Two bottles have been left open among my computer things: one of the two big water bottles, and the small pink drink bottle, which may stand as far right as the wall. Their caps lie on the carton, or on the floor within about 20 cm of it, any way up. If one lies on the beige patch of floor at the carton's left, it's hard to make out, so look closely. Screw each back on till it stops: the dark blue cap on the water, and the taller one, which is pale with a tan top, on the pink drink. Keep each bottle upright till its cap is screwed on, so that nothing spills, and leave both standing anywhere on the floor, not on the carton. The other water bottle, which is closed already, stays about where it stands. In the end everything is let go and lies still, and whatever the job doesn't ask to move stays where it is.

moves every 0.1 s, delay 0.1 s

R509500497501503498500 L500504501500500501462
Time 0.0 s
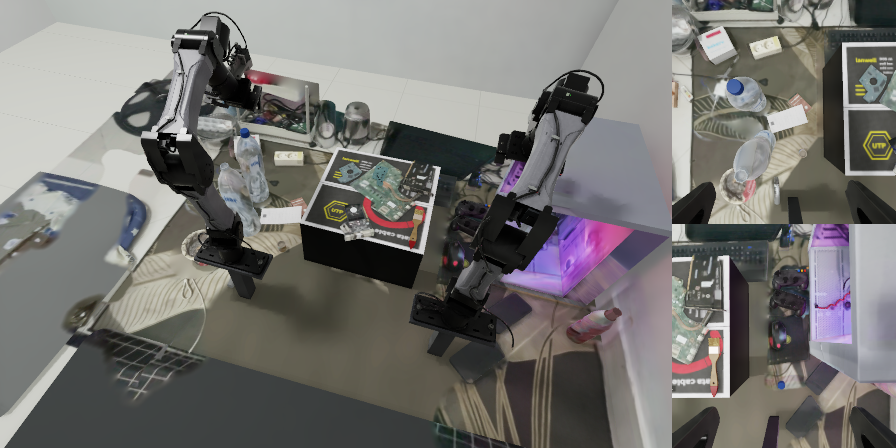C552 R610645402517590540593498464092 L443643456514586550596502471092

R518500494503507495500 L501509501499500502462
R536504480505515491500 L503521500497500503479
R550504468507522487500 L505529499497501504500
R562505454508527483500 L509544496494502505500
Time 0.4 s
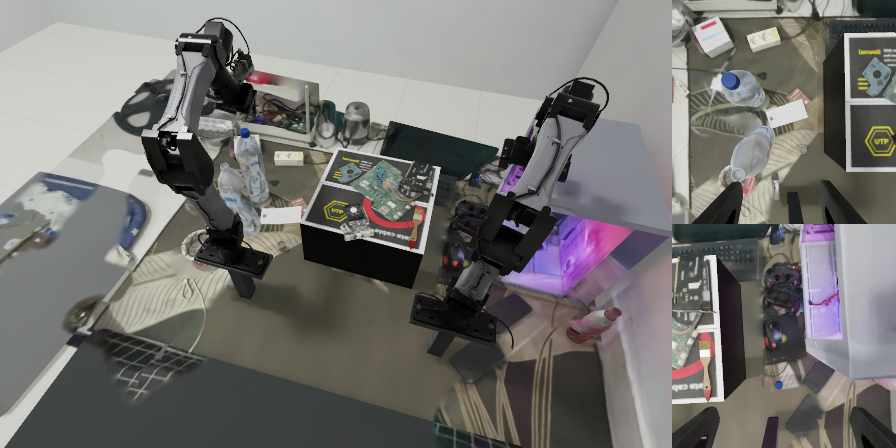C552 R615649398522590538589497455092 L443648456513588545595502469054

R567505450509529480500 L511552494493502506500
R568513449507529480500 L515561493492502506500
R567517449505528479500 L517568493491502506500
R567521453505526479462 L518570494492502505500
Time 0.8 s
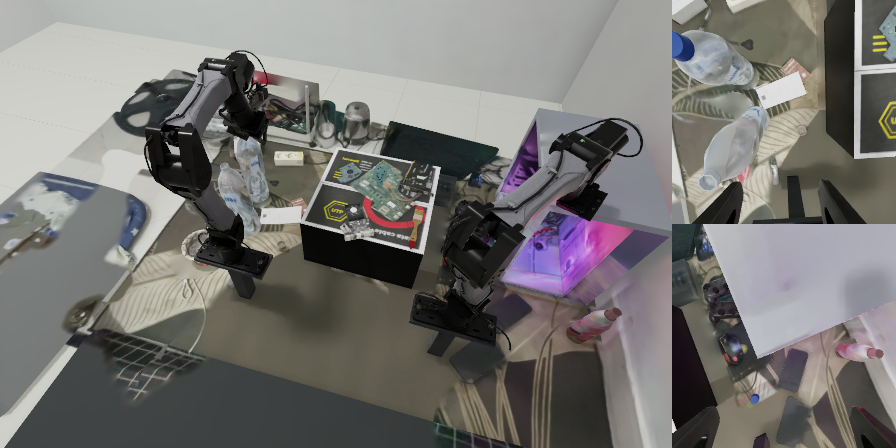C552 R632657380543585530569491428092 L447669450509595530593503463054

R569521456505524478462 L518571497493502504500
R570522462506520477479 L517572500495501504500
R572521468506517475500 L516572500496501503500
R572524477507513475500 L513568499499501502500
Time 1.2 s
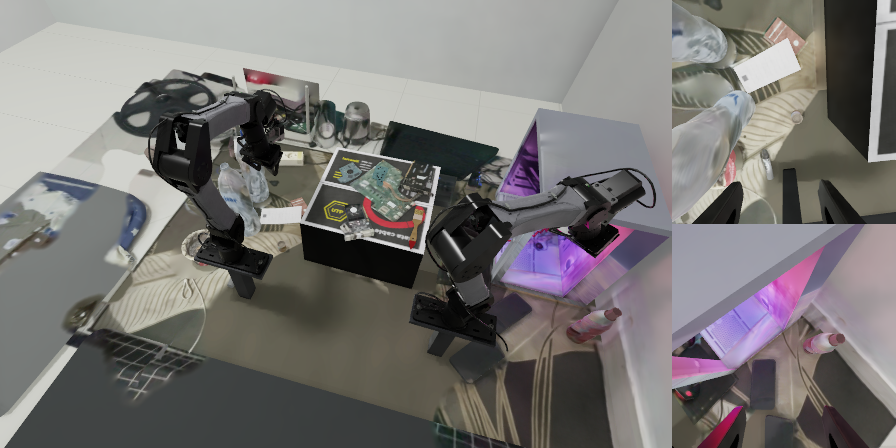C552 R648673365559579518545486412055 L452694444505599516591502458054

R573527484509509476500 L512565499501501501500
R569529489510505477500 L511564498502501500500
R566527494512502476500 L511563499503502500500
R557528496514498476500 L511563499504502500500
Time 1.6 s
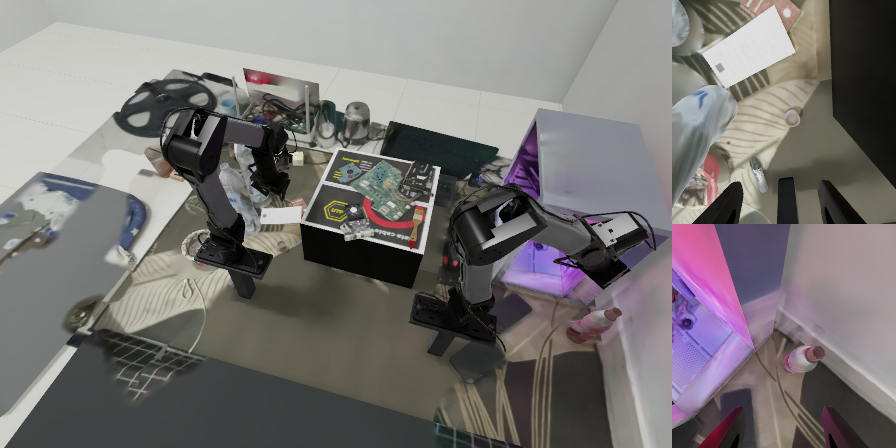C552 R663690357567573512532486406055 L454713440503599510589502455054

R550529495515497477500 L512562499504502499500
R540526487514497479500 L512559500504502499500
R534521481513498480500 L511555501505501499500
R521516480510500486500 L508546499503501500500
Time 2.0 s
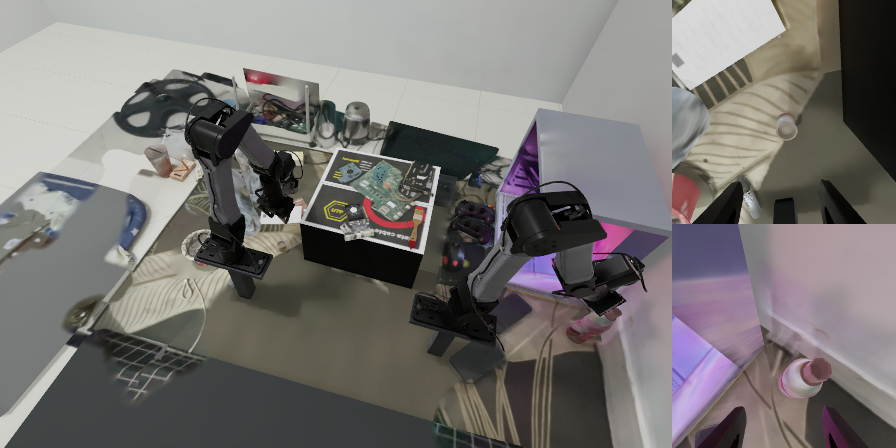C552 R674712353572567517528494404055 L455735434502600506587502451054

R510517482506501493500 L504539494501501501500
R506504493504500495500 L500527492499500502500
R506496499503498495500 L496519488497499504500
R506492503503498495500 L495510491497499503500
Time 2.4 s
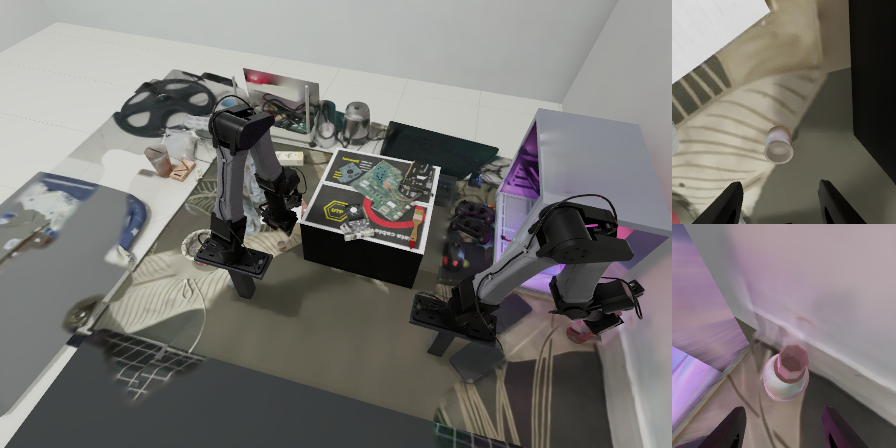C552 R676722346575564518523499403055 L457749431502600505586501448054

R505493502502498495500 L495506493498499503500
R504494502502498496500 L495503494498499503500
R503495502502498496500 L495503493498499503500
R502497501502499498500 L494503493497499503500
